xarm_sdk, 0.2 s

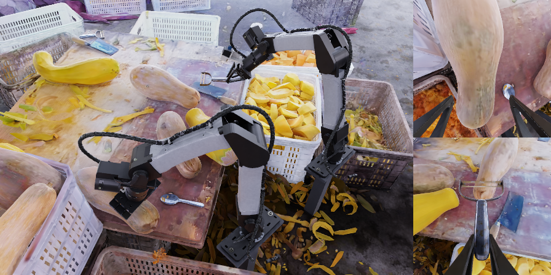R 478 -168 469, 51 50 -70, 69 -72 -1, 24. L 274 435 428, 45 -8 -89, 16 -97 17, 93. Camera -281 673 1210, 53 -50 -69, -68 -73 1
right.set_servo_cartesian([477.7, -168.4, 469.3, -179.5, -45.7, 43.4])
right.set_gripper_position(222)
left.set_servo_cartesian([273.8, 434.5, 427.8, 169.5, -25.3, 13.9])
left.set_gripper_position(846)

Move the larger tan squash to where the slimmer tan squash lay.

right.set_servo_cartesian([477.7, -168.5, 469.2, -179.4, -45.6, 43.4])
right.set_gripper_position(125)
left.set_servo_cartesian([278.6, 440.0, 398.8, 170.3, -26.4, 13.1])
left.set_gripper_position(850)
